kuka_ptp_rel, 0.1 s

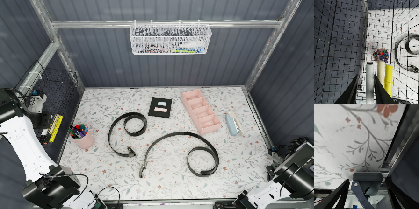R joints -54 97 55 -54 9 -58, 124 -525 17, -18 -1 -98, 7 -100 0, 81. L joints 41 90 107 -78 13 34, 291 505 297, 50 14 -85, 8 -99 -11, 34. Camera -111 44 898, 62 0 -78, -1 -100 -1

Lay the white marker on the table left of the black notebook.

R: GRIP(82.7)
L: PTP_REL {A1 0.08, A2 0.01, A3 0.01, A4 -0.02, A5 0.04, A6 0.07}
